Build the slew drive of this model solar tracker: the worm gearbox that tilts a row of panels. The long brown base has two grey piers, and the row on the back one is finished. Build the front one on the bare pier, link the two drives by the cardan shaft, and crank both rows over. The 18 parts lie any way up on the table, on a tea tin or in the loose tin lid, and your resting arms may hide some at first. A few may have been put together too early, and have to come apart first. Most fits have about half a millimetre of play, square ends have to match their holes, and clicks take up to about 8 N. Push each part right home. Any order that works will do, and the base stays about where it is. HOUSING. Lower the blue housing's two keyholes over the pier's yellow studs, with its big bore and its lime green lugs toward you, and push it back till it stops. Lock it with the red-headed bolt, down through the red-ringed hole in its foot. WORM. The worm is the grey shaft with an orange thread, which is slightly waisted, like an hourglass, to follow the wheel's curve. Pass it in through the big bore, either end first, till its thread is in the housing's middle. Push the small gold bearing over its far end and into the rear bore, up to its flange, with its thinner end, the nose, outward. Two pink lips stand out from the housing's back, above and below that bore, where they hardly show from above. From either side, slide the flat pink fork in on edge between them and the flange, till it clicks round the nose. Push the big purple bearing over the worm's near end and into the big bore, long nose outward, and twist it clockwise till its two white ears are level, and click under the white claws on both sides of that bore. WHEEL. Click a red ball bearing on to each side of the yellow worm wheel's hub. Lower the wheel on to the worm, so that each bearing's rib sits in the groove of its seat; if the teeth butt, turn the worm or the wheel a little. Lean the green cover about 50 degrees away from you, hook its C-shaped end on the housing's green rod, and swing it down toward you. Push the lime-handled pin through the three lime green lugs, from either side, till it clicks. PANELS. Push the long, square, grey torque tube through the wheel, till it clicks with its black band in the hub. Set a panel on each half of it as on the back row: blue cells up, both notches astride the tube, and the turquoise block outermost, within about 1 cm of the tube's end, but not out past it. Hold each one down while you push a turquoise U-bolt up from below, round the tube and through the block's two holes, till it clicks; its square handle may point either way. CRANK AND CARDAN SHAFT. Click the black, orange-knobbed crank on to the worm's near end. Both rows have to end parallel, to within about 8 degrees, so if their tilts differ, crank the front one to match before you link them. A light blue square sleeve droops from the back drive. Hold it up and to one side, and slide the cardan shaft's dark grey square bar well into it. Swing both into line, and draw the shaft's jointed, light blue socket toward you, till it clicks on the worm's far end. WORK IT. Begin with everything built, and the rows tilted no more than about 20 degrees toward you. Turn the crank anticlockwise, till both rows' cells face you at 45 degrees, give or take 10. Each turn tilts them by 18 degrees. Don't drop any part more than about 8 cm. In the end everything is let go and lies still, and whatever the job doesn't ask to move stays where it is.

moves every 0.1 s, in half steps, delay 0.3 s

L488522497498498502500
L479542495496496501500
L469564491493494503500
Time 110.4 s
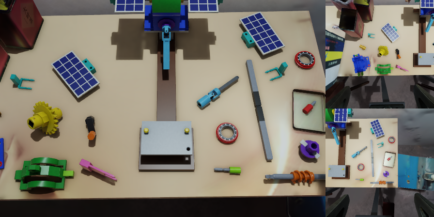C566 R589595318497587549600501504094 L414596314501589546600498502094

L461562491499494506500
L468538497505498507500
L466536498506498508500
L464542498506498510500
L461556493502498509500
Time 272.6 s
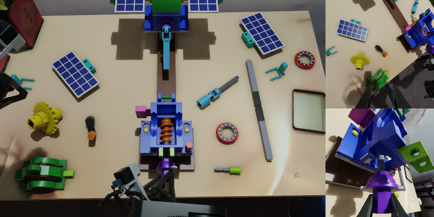C566 R505689293536534587568427500025 L433638321537588529582484444032

R496494536506494499490
R498494534507496497490
R499494531509496498490
R499494522509496496490
R499494520509496498490
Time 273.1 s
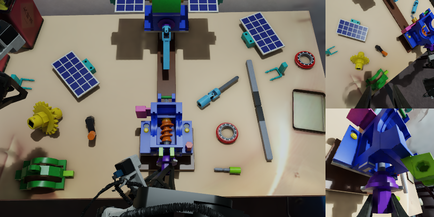C566 R505690297536536586569427501025 L433638321537588529582484444032

R499494520509496498490
R499496520509496498490
R500496518509496498490
R500494518508496500490
R500496518508496500490
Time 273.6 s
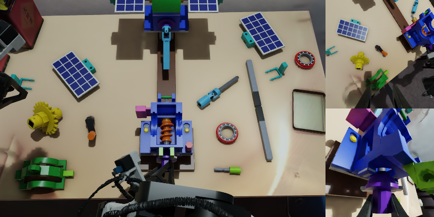C566 R505690298536536586568427502025 L433638321537588529582484444032

R500496518508496500490
R499494514508496500490
R497496503504496499490
R498496500
R498496500
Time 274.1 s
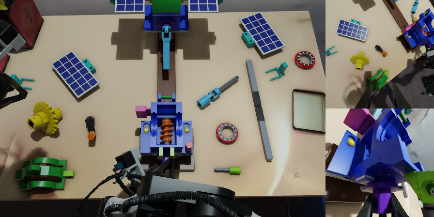C566 R505689301536534587568427500025 L433638321537588529582484444032

hold
hold
R498496502
R500498502
R499498504
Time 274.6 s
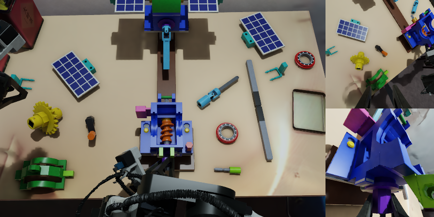C566 R505689302535533587568427500025 L433638321537588529582484444032

R499496506
R498496510
R499496514
R498494518503502503490
R497490522505502503490
R498490518506502501490
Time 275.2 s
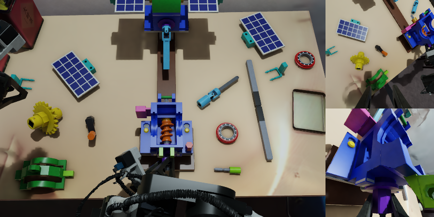C566 R505689302535533588567426501025 L433638321537588529582484444032

R497490514
R498494508502500500490
R498496502500500500490
R498498500
hold
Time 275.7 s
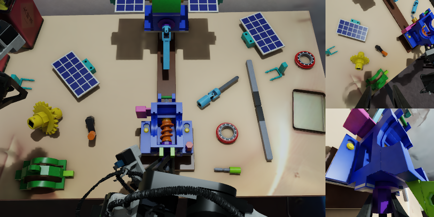C566 R505689303535533588568426501025 L433638321537588529582484444032

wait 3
R499490506
R499484512504498501490
R498480516506498501490
R498478520508500502490
R498480520508500502490
R498480520508500502490
R498480520508500502490
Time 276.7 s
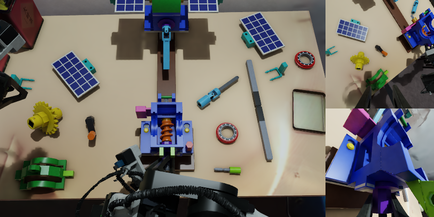C566 R505689303534533588568426501025 L433638321537588529582484444032

R498480520508500502490
R497484514506500501490
R498486510504500501490
R498488508
R497490503502500502490
R498492500
R498492500
R498492500
R498492500
R498492500
R498492500
R498492500
R498492500
R498494500
R500494500
R500494500
R500494500
R500494500
R500494502
R500496502
R500496502
R500496502
R500496502
R500496502
R500490508504498499490
R498486516508496500490
R499482522511496498490
R498476528513498497490
R498476528513498497490
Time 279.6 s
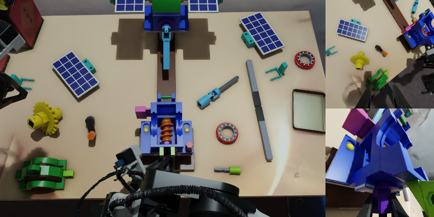C566 R505689303534534588569428501025 L433638321537588529582484444032

R498478526513498497490
R498478526513498497490
R498478526513498497490
R497482522509498496490
R498484516507498495490
R497488512505496495490
R499492506503496495490
R500494502501496494490
R498496500501498494490
R498496500501498494490
R500496502501498494490
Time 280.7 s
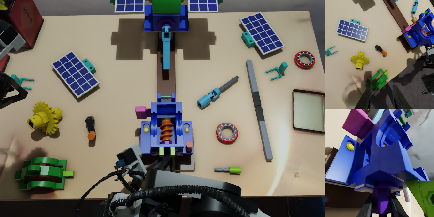C566 R505689303533534588570428502025 L433638321537588529582484444032

R500496502501498494490
R498496502501498494490
R498496502501498494490
R500496502
R500496502
R500496502
R498496502
R498496502
R500496502
R500496502
R500496502503496497490
R500492508507496497490
R500488516509496496490
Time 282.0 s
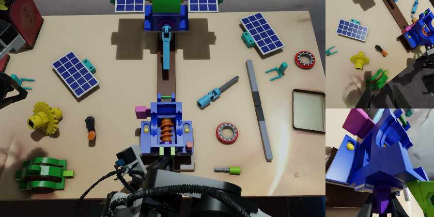C566 R505689303534535587569428502025 L433638321537588529582484444032

R499484520513496499490
R498480526515498499490
R499476531518498502490
R498470536520498502490
R498472536520498502490
R498472534520498501490
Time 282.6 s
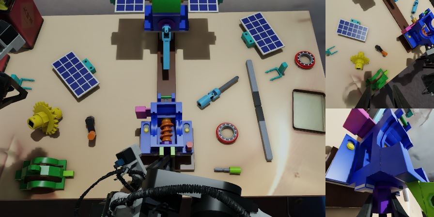C566 R505689303534535587568427503025 L433638321537588529582484444032

R498472534520498501490
R498472534520498502490
R498476526516498502490
R499482520514498501490
R498484516512498501490
R499486514510498500490
R500490510508496500490
R499494504506496499490
R500496500504496499490
R500496500
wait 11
R500496500
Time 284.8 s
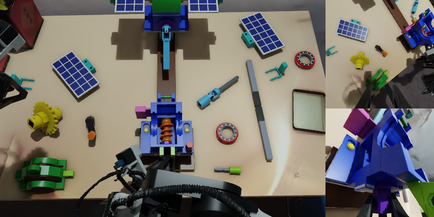C566 R505689303533534588568426503025 L433638321537588529582484444032

hold
R500498502505500507490
R501502504505500513490
R501500506506502520490
R500498508505502522490
R500496510505502522490
R499494512505502524490
R499494512503502523490
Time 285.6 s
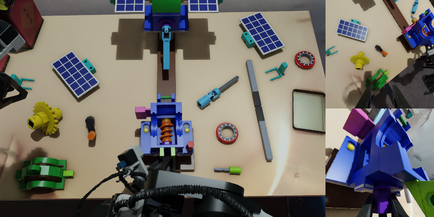C566 R505689303531534589571430502025 L433638321537588529582484444032

R499494512503504523490
R499494512503504521490
R499494512505504522490
R499494512505504524490
R499494512504504526490
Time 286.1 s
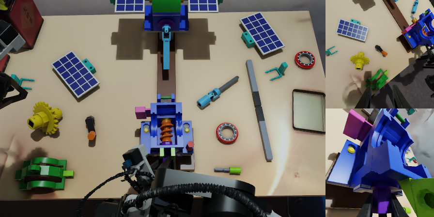C566 R505689303526538589580440502025 L433638321537588529582484444032

R499494512504504526490
R501494515504504526490
R501494515505504524490
R499494514504504526490
R499494514506504528490
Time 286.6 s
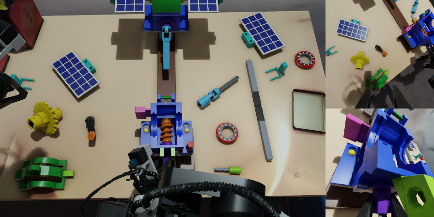C566 R505689303521541589586449503025 L433638321537588529582484444032

R499494512505506532490
R499494512505506532490
R497494512504506536490
R497496512504506536490
R497494512505506532490
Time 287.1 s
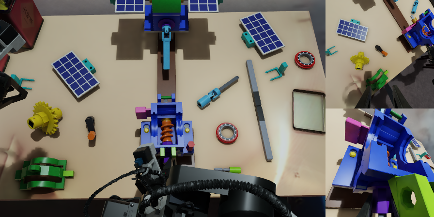C566 R505689303517543589590457504025 L433638321537588529582484444032

R497494512504506530490
R497494512504506530490
R497494512503506531490
R497494514505506532490
R497494512505506532490
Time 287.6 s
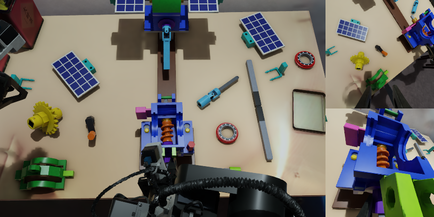C566 R505689303511545589595470504025 L433638321537588529582484444032

R497494514505506532490
R499494514505506532490
R497494514505506532490
R497494514505506534490
R495494513505506534490
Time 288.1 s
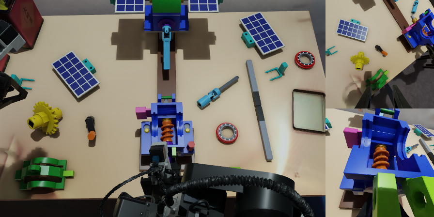C566 R505689303505546588598482504025 L433638321537588529582484444032

R495492513504506536490
R493492515504506536490
R493492515504506536490
R493492515504506536490
R493492515504506526490
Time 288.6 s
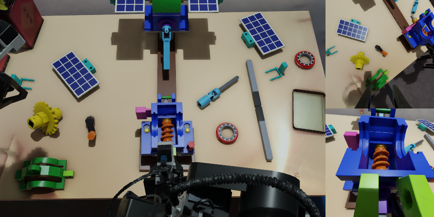C566 R505689303500547588600494504025 L433638321537588529582484444032

R493492513505506515490
R495492513505506507490
R499494512504506501490
R498496510504506501490
R497500505502504502490
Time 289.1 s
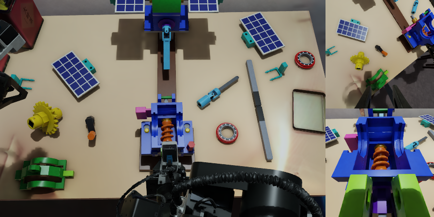C566 R505689303496547588600501504025 L433638321537588529582484444032

R495502505
R495502503501502504490
R495502503
R495502503
R495502503
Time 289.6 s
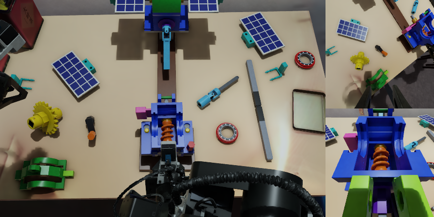C566 R505689303498548588600499503025 L433638321537588529582484444032

R495502503
R495502503
R495502503
R495502503
R495502503
R495502503
R496502501
R496502501
R496502501
R496502501
R498502500500500500514 L500502498500500500506
R500502498498498500512 L500502500500500500506
R501502496498498500511 L499512504495494503500
R494518490488494499500 L498524508490486508500
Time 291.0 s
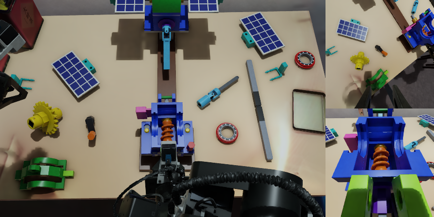C566 R505689303498548588600500502025 L433638321537588529582484444033

R494520490488492499500 L493538513484478515500
R492520488486492499500 L492548519483472521500
R492522488486492499500 L488552528484464525500
R494522488486492497500 L484552535485458529500
R494520488486492499500 L481552541489452532500
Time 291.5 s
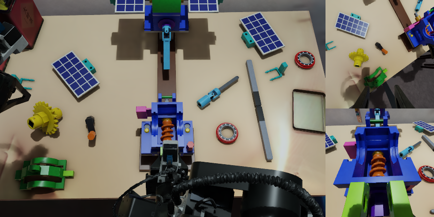C566 R506687304500542591600500499035 L433641321533591525585483450037

R494520490486492499500 L480550545492450533500
R494520490488492499500 L478542550498448536500
R494518490488494499500 L477536554502446537500
R494518490488494499500 L479530557506446538500
R496516491490494500500 L481528557508446539500
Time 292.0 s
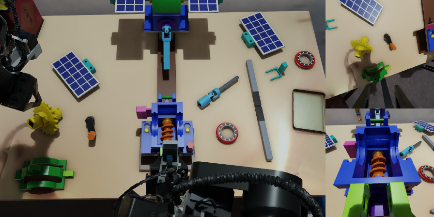C566 R505687304500543590600500500036 L433653323513598515596492472037

R495512493492496500500 L481526555510446539500
R495508495 L483528556510446539500
R495504497 L484528554512446540500
L485528550512446540500
L486528544512446540500
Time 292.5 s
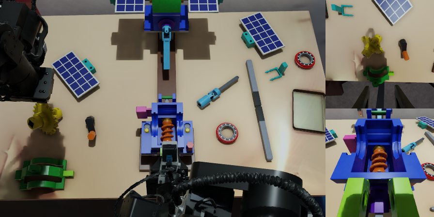C566 R505689303499547588600499502036 L433661329489599511599511500037

L485530540509448541500
R498498502 L481532529503448542500
R496498501 L479536522498448545500
R496498501 L475540513496450546500
R496498501 L474542506495452548500
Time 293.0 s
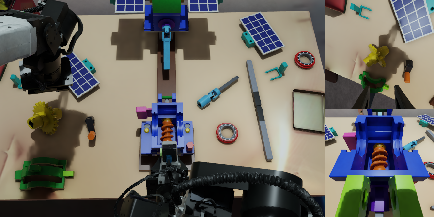C566 R505690303498548588600499503036 L434669339468595508591528530037

R496498501 L468548495495456550500
R498498502 L465550492497460551500
L455552484498468547500
L447548480499476543500
L451532479498486536500
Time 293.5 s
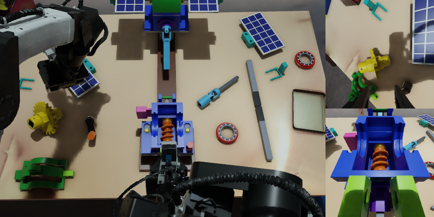C566 R505689303498548588600499503036 L433681345450586494571545554037

L462512487498492528500
L473496494498498520500
R499496496 L476490497498500518500
R500494490 L477490493495502515500
R499490485 L477490493495502515500
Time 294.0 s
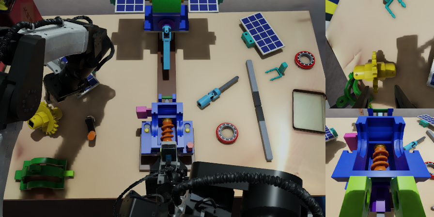C566 R505689303498548588600499503036 L429691343439578486556554563037

R500488484 L477492491495502515500
R497484479 L481494492495502513500
R495478478 L485498493496502509500
R496474481 L491500496497502505500
R494470482 L494500499
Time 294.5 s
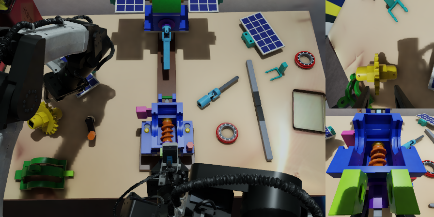C566 R506690302499549587600498502036 L428690343437576487554556563037

R493466484505500505500
R494464482505500505500
R494466488505502505500
R496466489505502503500
R496466489505502503500
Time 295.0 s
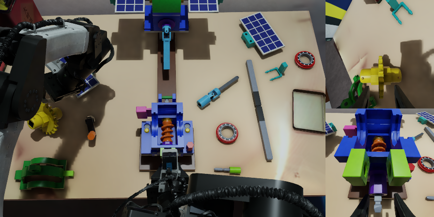C566 R506690298499550587600498503036 L426689342434573486552559562037

R494466490507500504500
R493466494507500506500
R492470498507500506500
R494470499507502504500
R494472499507502504500
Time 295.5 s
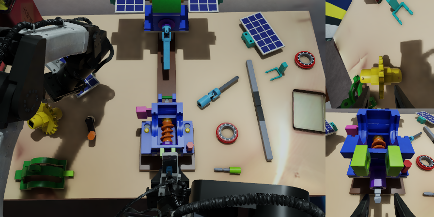C566 R506689296499550586600497502036 L426689342434573486552559562037

R494472499507500504500
R494476501505500503500
R498484502
R502494500
hold
